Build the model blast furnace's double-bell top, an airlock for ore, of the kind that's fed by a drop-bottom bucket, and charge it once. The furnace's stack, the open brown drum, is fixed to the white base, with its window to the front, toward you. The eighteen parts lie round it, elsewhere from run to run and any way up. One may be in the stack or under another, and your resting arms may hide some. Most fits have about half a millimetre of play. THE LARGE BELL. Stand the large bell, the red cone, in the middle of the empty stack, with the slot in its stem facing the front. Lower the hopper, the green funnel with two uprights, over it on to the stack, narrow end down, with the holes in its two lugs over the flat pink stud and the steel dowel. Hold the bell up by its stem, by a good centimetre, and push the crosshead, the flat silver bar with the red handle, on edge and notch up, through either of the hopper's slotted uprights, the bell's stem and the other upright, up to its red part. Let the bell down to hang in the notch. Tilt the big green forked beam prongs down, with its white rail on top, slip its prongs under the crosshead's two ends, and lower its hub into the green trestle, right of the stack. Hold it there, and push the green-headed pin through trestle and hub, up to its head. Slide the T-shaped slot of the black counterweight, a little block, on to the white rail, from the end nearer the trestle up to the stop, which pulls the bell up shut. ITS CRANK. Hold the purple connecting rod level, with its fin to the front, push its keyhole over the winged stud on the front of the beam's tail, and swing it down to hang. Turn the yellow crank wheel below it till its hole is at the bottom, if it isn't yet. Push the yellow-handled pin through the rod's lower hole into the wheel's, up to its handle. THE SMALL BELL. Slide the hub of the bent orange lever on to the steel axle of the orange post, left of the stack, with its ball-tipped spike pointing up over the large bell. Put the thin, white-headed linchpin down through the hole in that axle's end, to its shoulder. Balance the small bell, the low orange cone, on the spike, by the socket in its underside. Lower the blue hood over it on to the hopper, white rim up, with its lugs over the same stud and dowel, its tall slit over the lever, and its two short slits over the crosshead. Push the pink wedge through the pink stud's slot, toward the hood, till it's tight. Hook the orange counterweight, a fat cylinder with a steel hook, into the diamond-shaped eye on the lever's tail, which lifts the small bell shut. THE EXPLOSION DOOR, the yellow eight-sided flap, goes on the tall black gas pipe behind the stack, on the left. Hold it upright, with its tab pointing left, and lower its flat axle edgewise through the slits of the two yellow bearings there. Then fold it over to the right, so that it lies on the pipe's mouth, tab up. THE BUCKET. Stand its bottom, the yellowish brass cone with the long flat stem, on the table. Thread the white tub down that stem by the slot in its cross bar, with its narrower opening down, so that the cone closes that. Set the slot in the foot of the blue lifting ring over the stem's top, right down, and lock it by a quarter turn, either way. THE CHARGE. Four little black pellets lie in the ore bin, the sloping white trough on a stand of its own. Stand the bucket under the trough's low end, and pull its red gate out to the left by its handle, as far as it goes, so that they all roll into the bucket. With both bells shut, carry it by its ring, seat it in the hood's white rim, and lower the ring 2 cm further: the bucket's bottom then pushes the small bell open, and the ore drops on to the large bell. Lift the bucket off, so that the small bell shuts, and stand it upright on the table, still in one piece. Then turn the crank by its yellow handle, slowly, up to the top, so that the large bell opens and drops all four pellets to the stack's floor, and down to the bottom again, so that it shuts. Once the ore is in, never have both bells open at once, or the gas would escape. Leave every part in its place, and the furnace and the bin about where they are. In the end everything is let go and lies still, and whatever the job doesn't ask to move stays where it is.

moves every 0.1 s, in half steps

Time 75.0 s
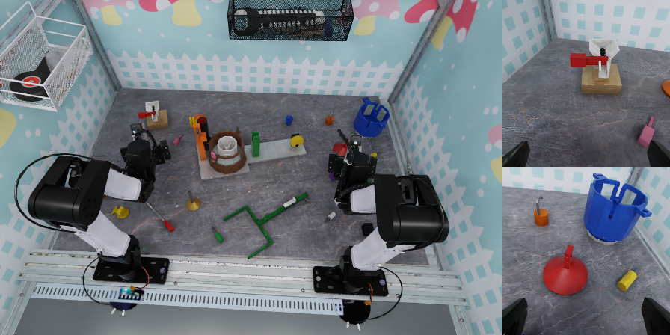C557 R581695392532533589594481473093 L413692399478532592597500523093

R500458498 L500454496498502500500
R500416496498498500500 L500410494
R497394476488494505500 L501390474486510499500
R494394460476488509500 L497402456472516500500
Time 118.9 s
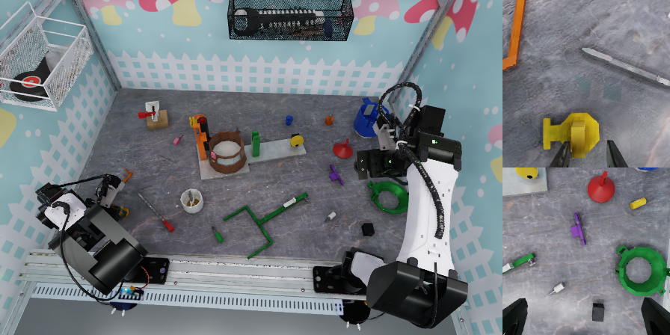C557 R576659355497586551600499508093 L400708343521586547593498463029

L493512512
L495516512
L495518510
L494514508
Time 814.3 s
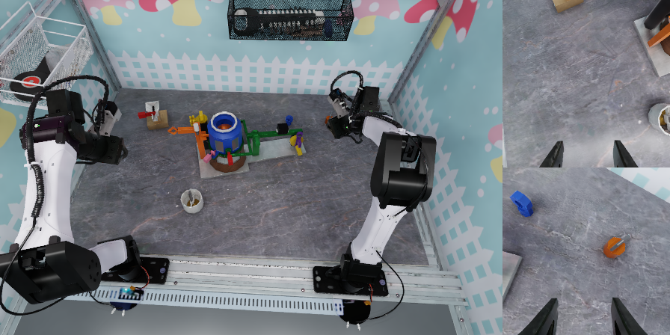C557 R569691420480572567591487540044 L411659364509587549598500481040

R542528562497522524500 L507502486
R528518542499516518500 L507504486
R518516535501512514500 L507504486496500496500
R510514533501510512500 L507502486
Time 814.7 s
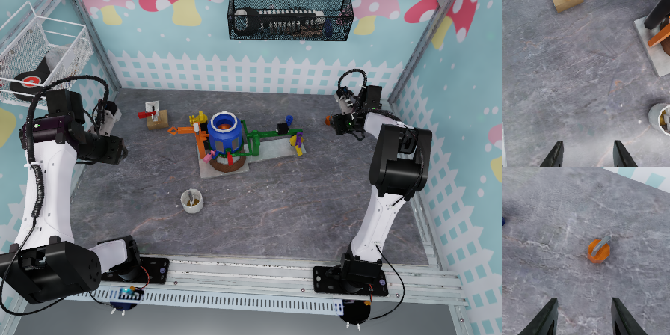C557 R574696427481572567594495533044 L411659364509587549598500481040

R510514537503508512500 L507502486
R512516533501508510500 L507504486
R507516526500506508500 L507502486
R505512522502504506500 L507502486
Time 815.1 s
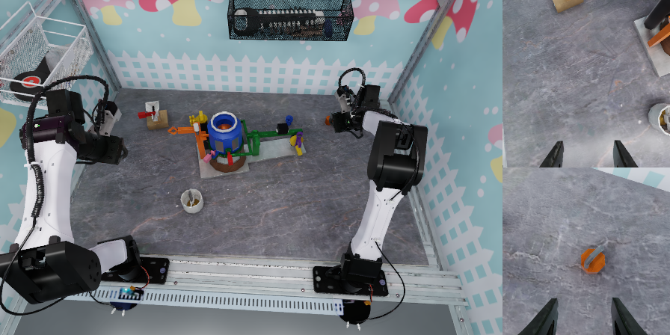C557 R575699431481571567595498530044 L411659364509587549598500481040

R503510520 L507504486
R501510520 L507504486
R501508518 L507502486
R499506518 L507502486
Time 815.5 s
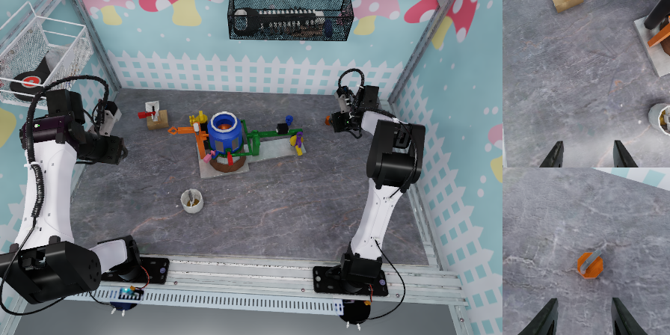C557 R575701433481571568596498529044 L411659364509587549598500481040

R497506516 L507504486
R497504514 L507502486
R499502510 L507502486
R500502508 L507502486
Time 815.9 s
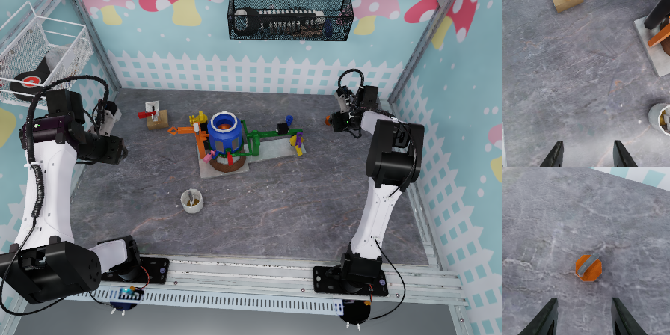C557 R575701434481571568596498529044 L411659364509587549598500481040

R500500508 L507504486
R500500508 L507504486496500496500
R500502508 L507502488
R500500508 L507502490
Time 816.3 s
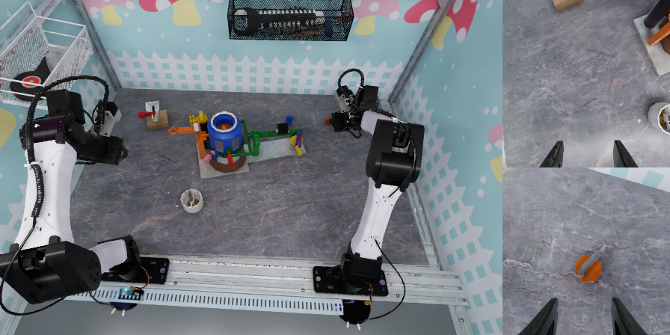C557 R575701434481571568596498529044 L411659363510587548598500481040

R498502508 L507502490
R498502508 L507502490
R498502506 L505502490
R500502506 L505502490
R500502506 L505500490
R500502506 L506500492
R500502506 L506500492
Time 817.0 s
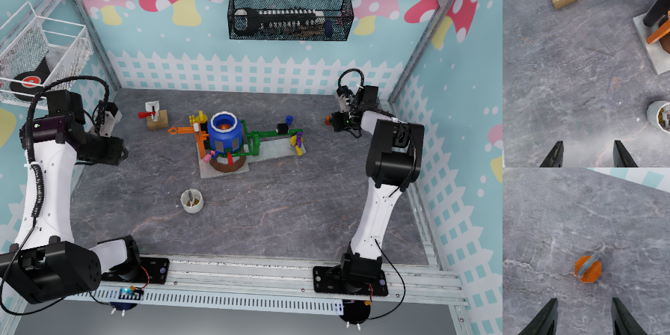C557 R575701434481571568596498529044 L411660363510587548598500480040

R500502506 L504500494
R498500506 L504500494
R498500504 L504500494
R498498502 L504500494
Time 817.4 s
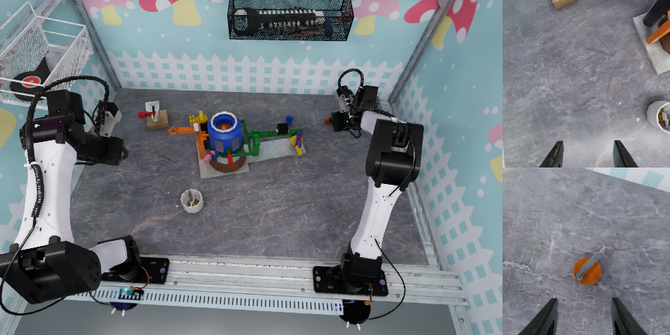C557 R575701435481570568596499528044 L411660363510587548598500480040

L504500494
L504500494
L504500494
L502500496
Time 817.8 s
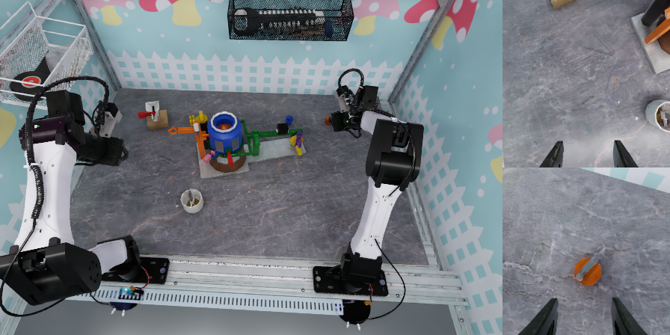C557 R575701435480570568596499529044 L411659362510587548598499480040

hold
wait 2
R499518514500498498500
R499532524
R499540526502496496500
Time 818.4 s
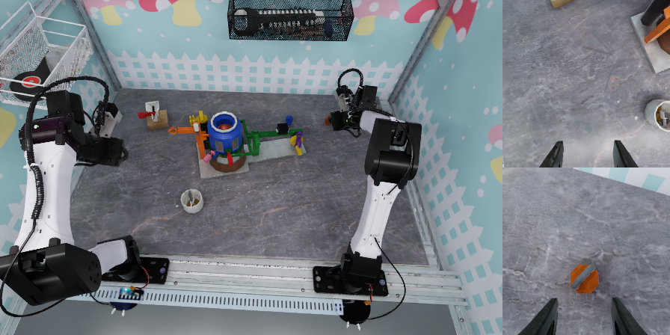C557 R575704437480570569596499529044 L411659362511587548598499480040

R497540520
R495528518502496496500
R493514522504496496500
R491506519504496496500
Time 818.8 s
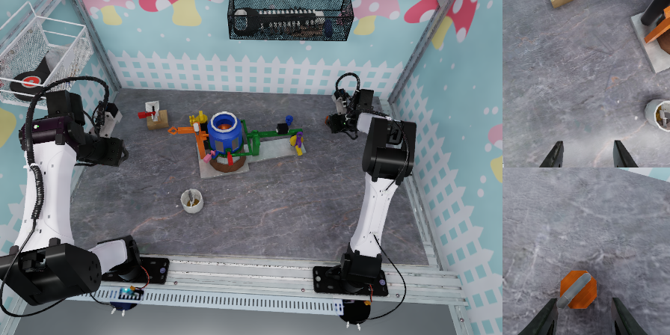C557 R575709440480570568596499529044 L411659362511587548598499480040

R491508515502496496500
R491512513
R493514512
R493518512
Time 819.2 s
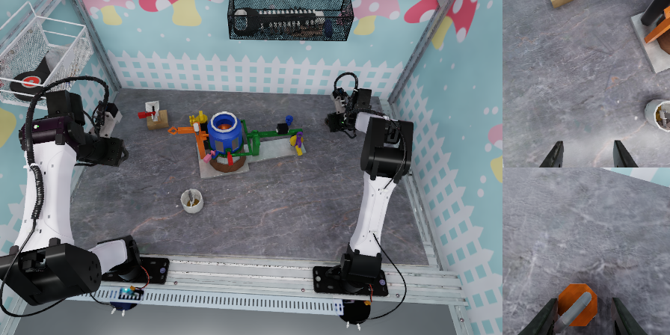C557 R575710442480570569596499530044 L411659362511587548598499480040

R492514508
R492510504
R494506502
R496504502
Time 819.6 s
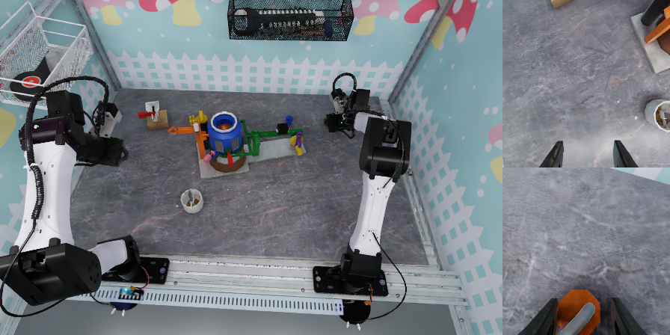C557 R574712443479570569595499530044 L411659362511587548598499480040

R496502502
R498504500
R496504500
R496506498
R498506498
R496506498
R496506498
R496506498
R496506498
R496506498
R498506498
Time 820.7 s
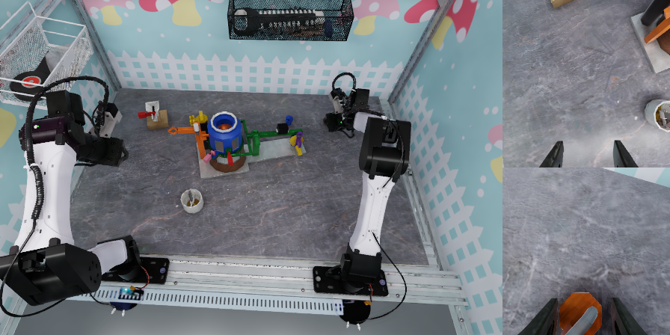C557 R574711443479570569595498530044 L411659362511587548598499480040

R500506498
R504506498
R504504498
R502504498
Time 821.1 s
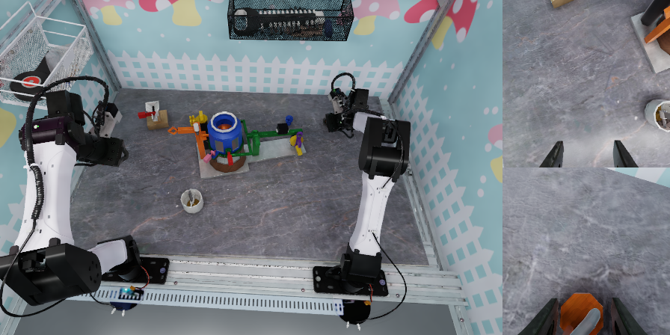C557 R574712443480570569595497531044 L411659362511587548598499480040

R502504498
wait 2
R502502498500500500460
R502502498500500500460
R502502498500500500473
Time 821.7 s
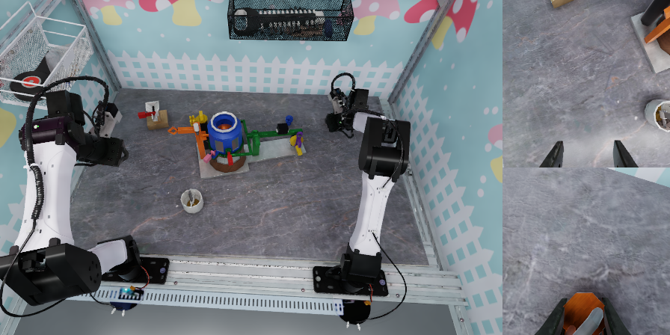C557 R574712444480570569595497531028 L411659362511587548598499480040

R500502498500500500472
R500502498500500500472
hold
hold
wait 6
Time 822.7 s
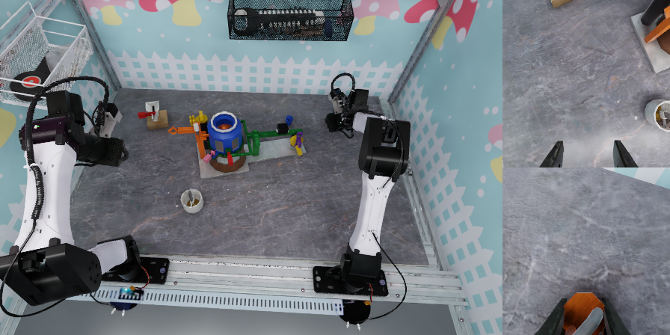C557 R574712444480569569595497531028 L411659362511587547598499480040

R500502496
R500502496
R500502496
R500502496
R500502496
R500480496
R500456496
R507426476
R512396457
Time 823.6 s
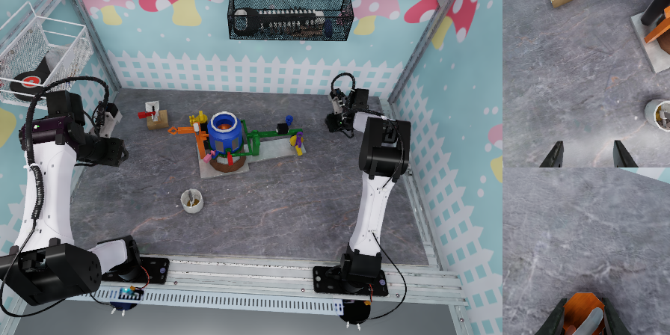C557 R573711441480572567595498531028 L411659362511587547598499480040

R522366435
R530338428510500499490
R529360454514500499490
R529366450514500501490
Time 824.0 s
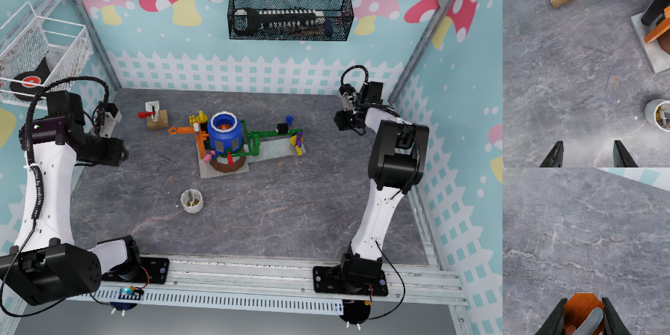C557 R577696431482573566595497530028 L411659362511587547598499480040

R522378437510498501490
R521376413506496504490
R527356408510496503490
R515356407512498503490
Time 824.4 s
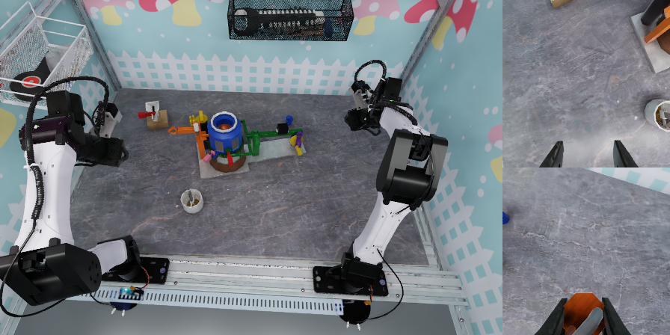C557 R582682418482573566596497529028 L411659362511587547598499480040

R498374400510498503490
R465424408508502504490
R444464423506504504490
R443486443506508504490
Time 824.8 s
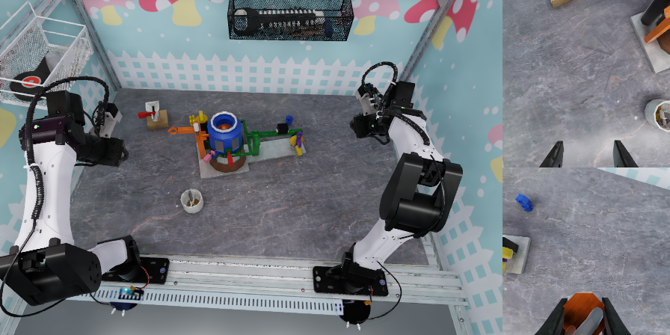C557 R578676403482574565596498528028 L411659362511587547598499480040

R438490463510512503490
R442484475516516501490
R445482477518520501490
R466466496520516501490
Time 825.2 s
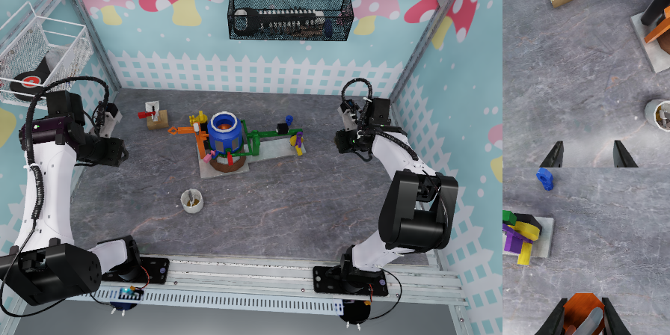C557 R566683394484576563597499526028 L411659362511587547598499480040

R468466498522518501490
R464472496522520501490
R449484481520522501490
R461472492520516503490
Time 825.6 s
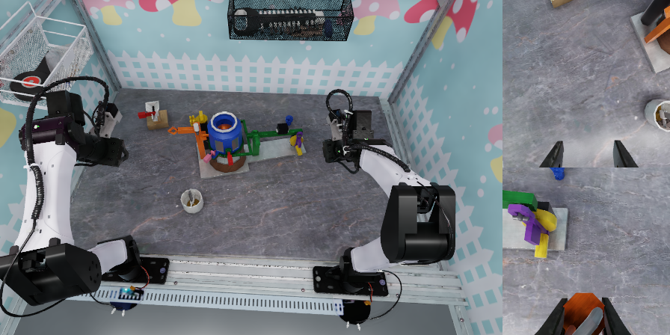C557 R557687389487576563598498522028 L411659362511587547598499480040

R466470498520520505490
R464472498522524505490
R447484487520524505490
R460476494520518505490
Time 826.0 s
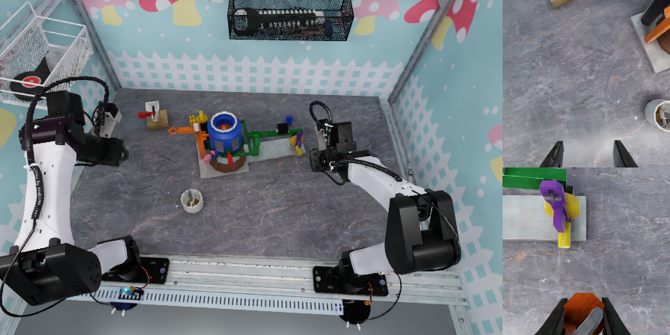C557 R548692383490576564598497518028 L411659362511587547598499480040

R468476498520522507490
R466474498522526507490
R447482487522524505490
R460476496520520507490
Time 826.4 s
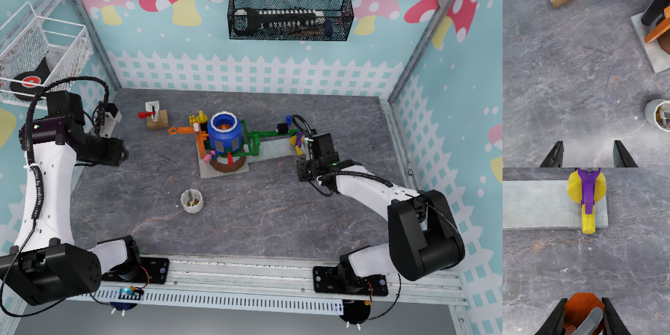C557 R540696378494576565599496514028 L411659362511587547598499480040

R466478498521524509490
R466480498521528509490
R447492487520526507490
R460488494517522509490
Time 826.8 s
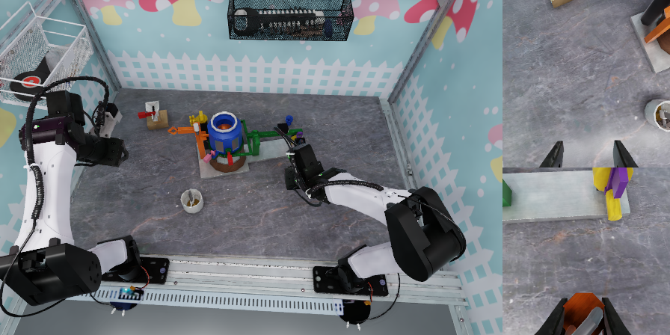C557 R532699373497574567599496510028 L411659362511587547598499480040

R466496496516526507490
R468498496516530507490
R455504489516526507490
R464498494515524509490
